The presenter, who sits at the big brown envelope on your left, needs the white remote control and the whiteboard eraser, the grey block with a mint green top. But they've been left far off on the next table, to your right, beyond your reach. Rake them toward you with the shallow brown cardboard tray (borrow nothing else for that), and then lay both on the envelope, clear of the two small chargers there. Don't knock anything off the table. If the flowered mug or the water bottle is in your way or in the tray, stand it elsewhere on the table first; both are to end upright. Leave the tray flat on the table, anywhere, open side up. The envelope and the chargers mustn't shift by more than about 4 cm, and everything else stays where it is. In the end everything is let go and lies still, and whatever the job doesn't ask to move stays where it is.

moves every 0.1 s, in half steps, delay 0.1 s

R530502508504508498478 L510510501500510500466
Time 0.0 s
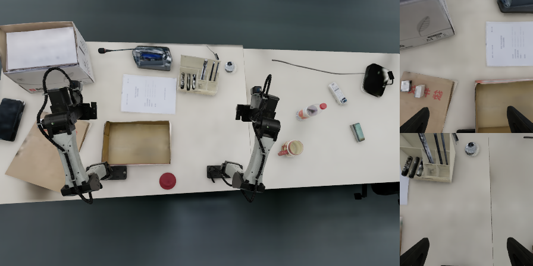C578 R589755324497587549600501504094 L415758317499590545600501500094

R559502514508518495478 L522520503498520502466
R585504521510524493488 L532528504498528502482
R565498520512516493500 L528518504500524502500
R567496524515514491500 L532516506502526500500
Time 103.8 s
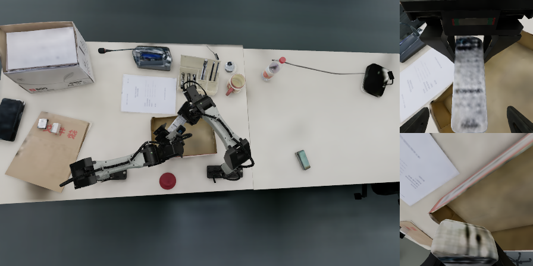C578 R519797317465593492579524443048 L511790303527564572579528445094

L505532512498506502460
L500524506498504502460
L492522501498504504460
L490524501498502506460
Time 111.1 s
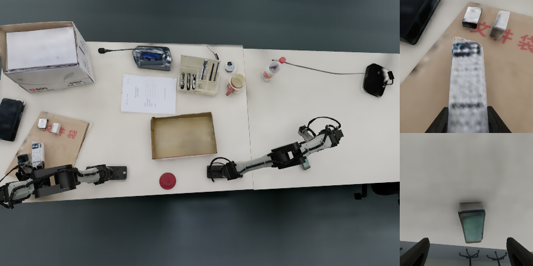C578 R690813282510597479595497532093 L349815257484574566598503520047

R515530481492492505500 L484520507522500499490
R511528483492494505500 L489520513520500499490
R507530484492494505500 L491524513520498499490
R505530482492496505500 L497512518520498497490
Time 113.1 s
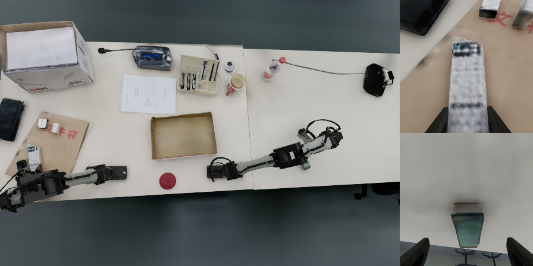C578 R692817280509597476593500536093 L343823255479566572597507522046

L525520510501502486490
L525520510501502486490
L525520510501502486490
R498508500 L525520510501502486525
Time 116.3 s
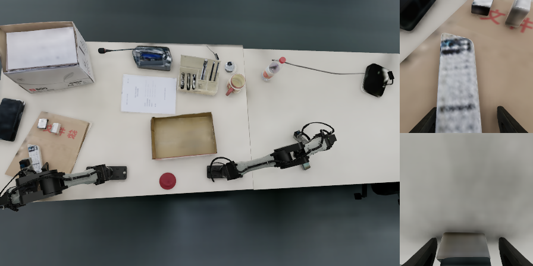C578 R694830279510597476593499537054 L346826257484567572598501521071

R496498500500500502460
R496498500500500502460
R496498500500500502460
R496498500500500502460
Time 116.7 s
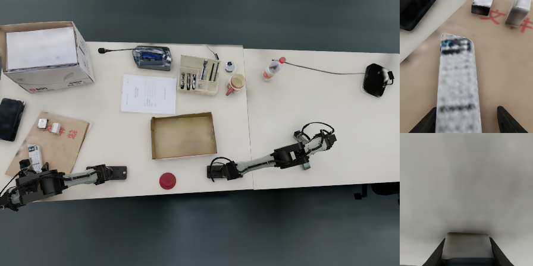C578 R694830279510597476593499537045 L346826257484567572598501521071

R496484500 L500488494
R496470500 L501476492
R484444507500502502490 L507442486
R475420518500506500490 L511414483
R454418533502510500490 L524412494498502498500
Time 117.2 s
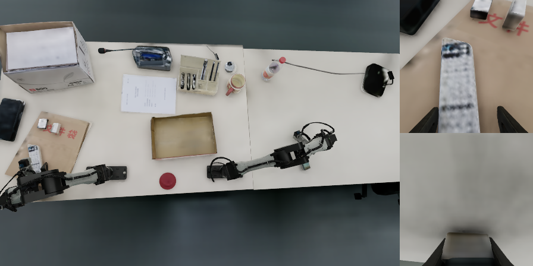C578 R692828279507597475593503537045 L346820256483567572598503520071

R437414546504516498490 L542424509496504496500
R428412558504516496490 L555442523497506492500
R418418561506518496490 L564460536495508490524
R410432556506520498490 L573476551495510490524
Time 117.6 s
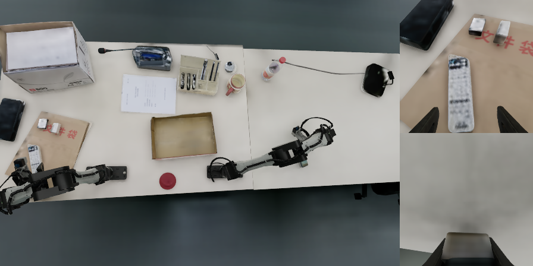C578 R684820285504597474594505533045 L349806257480567571598509519082

R407444550506524500490 L581488557493510486513
R407450550506524500490 L579492555493508486500
R407450552506524500490 L575492553491506487500
R407448550508524499490 L573494551491504487500
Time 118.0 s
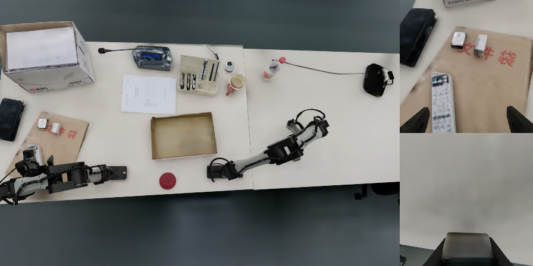C578 R671818293499597474596508525045 L360801268486569571599511510094

R407446548508524499490 L573496549491504487500
R405448546508524499490 L571498547491502487500
R405448546508524501490 L571500545491502487500
R401452544506526500490 L571502543489502487500
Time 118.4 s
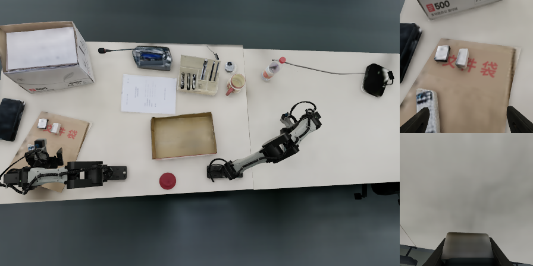C578 R659814300497597475598508518045 L371798277489571569599512503094

R399452542506526500490 L572502541489502487500
R399452540506526500490 L570504538489500487500
R399450538508526501490 L572506537489500487500
R398450534508526501490 L570508532489500489500
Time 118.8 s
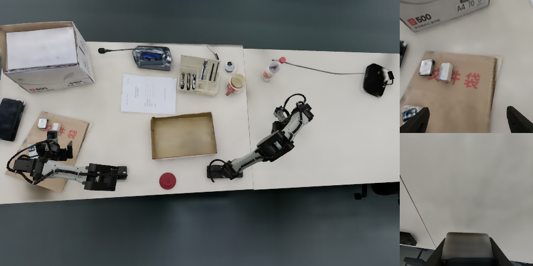C578 R646811307494597476599509510045 L383795286494573568599514495094

R398452532508526503490 L566508530489500489500
R396454529506526502490 L564510526489500491500
R396454528506528502490 L563510524487498491500
R394454525506528502490 L559512524486498493500
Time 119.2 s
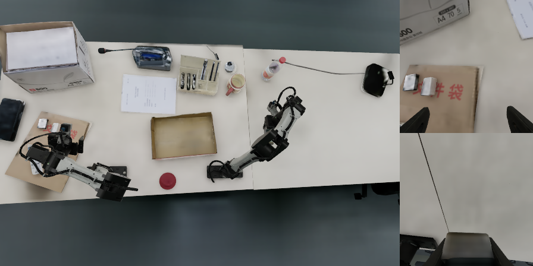C578 R633808313491597478600510502045 L396793292500574567598513486094

R394454521508528503490 L553510519488498493500
R395454519508528503490 L549512517488496495500
R395454517506528504490 L545510517488496495500
R393456517506528504490 L543508517490496497500
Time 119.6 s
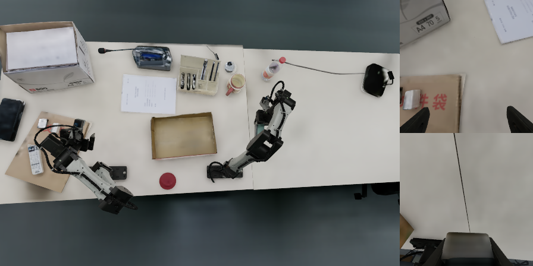C578 R619805318489598481599510494045 L409792296507576564597511476094

R391458513506528504490 L539506516492494499500
R393458509506528504490 L535504518494494502500
R393456507506528506490 L531502518496494504500
R393458505506528506490 L527500522498492504500
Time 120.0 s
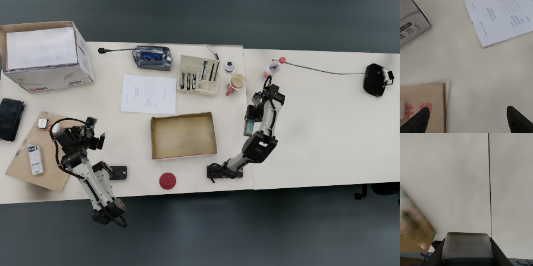C578 R605802322486598483598511486045 L420792298513578561594509468094

R394460501506528506490 L524498526500492504500
R392462497506528506490 L526492528504492506500
R392462497506528506490 L526490530506492506500
R396464497506528506490 L526484534510490507500
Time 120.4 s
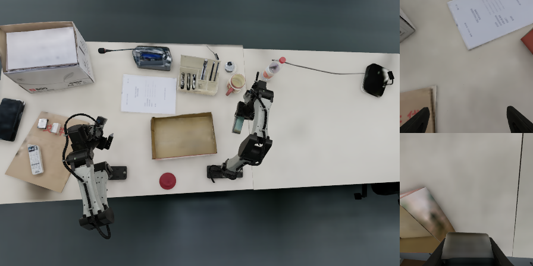C578 R592800323484597484597513479045 L429792298517580558592508462094

R396468495505528508490 L526482536512490505500
R396470493505528508490 L528478538512490505500
R398472494507528508490 L530474540514490503500
R396472497509526509490 L535470542516490503500
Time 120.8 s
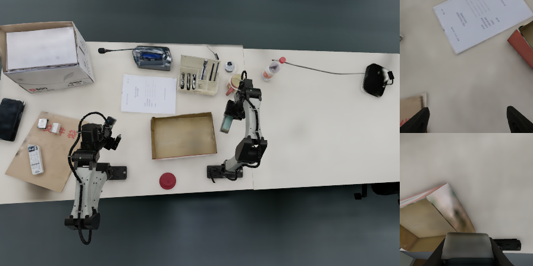C578 R575798322481597484594513470045 L439792298520581555589509455094

R396474497511526511490 L539464545520488503500
R398476500511526511490 L543462547520488501500
R398478498511526511490 L549460549522488501500
R396478499511526513490 L553460551522488499500
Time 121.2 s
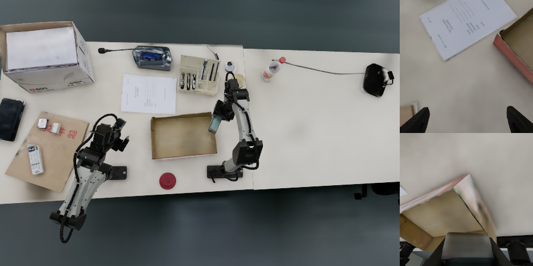C578 R560797321479596484592514463045 L449791297523580555585511449094

R396480497511524513490 L559458550522488497500
R396478497511524513490 L563456548524486498500
R396478495511524515490 L569456546526488496500
R396478495509524515490 L573456545526488496500
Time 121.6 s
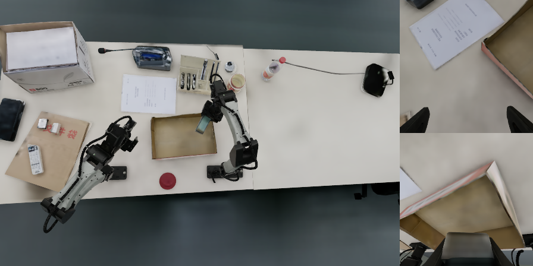C578 R546798319476596486589515457045 L460790297525580555581514443094

R396480493509524517490 L577456543526486494500
R396480493507524516490 L586456541529486492500
R402482496507522516490 L584456537529488492500
R412484498507520516490 L586458533529488490500
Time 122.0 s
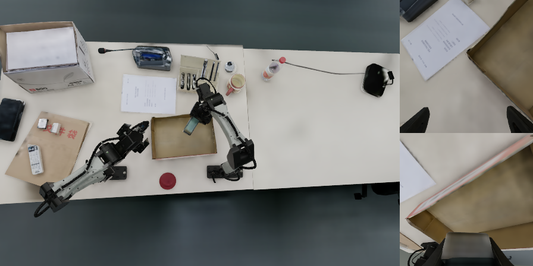C578 R532798316473596488585518451045 L472790296525579556577518439094

R420484501505518514490 L590454532529488488500
R426486503505516514490 L592458530529488488500
R435486506505514514490 L595460526529488488500
R445482511507512514490 L593462524527486488500
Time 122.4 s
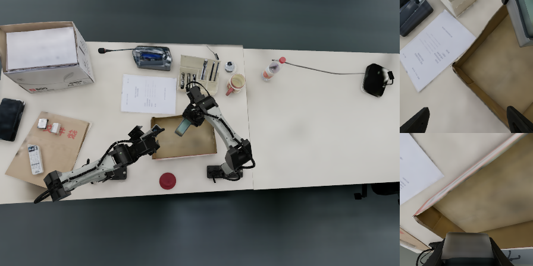C578 R524799314472595488582517446045 L485788295526576559574523437094

R453478513507510514490 L587462522527486488500
R459478511507506514490 L562464526523486485500
R463478512509504513490 L555466525523486485500
R465476512509502513490 L551468525521486485500
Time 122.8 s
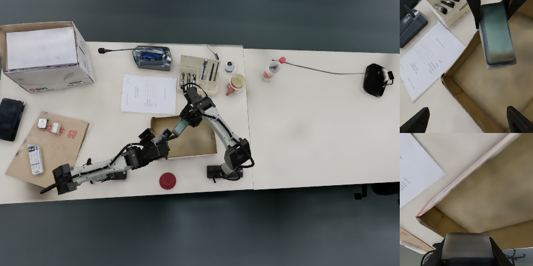C578 R523799314471595488580517443045 L494787294527573562573526437094

R467474510509502513490 L557470522521488487500
R469474512509502513490 L553472521519488487500
R469474512509502513490 L545472523519488487500
R473478510507502512490 L543472525517488487500
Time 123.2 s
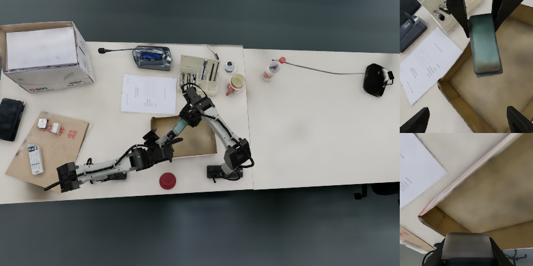C578 R521798315470595490580519443045 L499787293528572564573528437094

R482484507505502508490 L541472525517488487500
R492488503504500506490 L541474523517488487500
R496490502 L541476521517488487500
R500492500 L539476520515488487500
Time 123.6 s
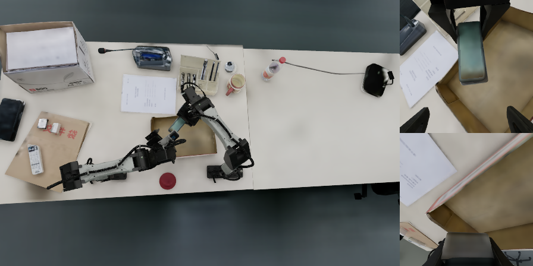C578 R518797315466594491579523443045 L502786292528571565572529437094

R502492500 L533476524515488487500
R502492498 L527476524515486487500
R502494498 L525476524515488487500
R502494498 L525478524515488487500
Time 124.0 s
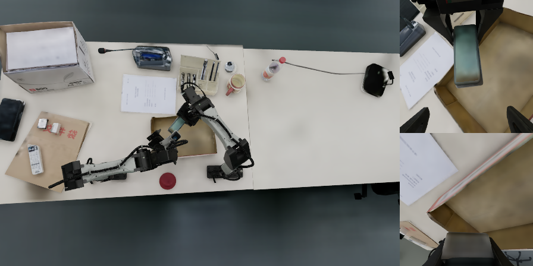C578 R518797315466594492579523443045 L503786292528571565572529437094

R502494498 L525478524515488489500
L521480521513490489500
L513482517511492491500
L505488510506494494500
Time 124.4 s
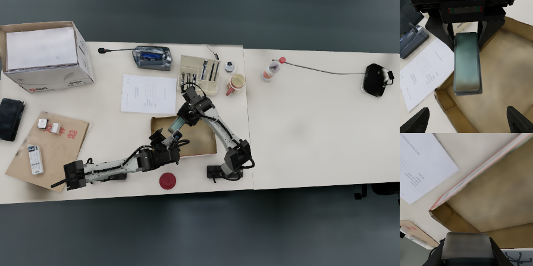C578 R518796315465593492578524443045 L506784295528566569576529441094

L502494506
hold
hold
L498504498
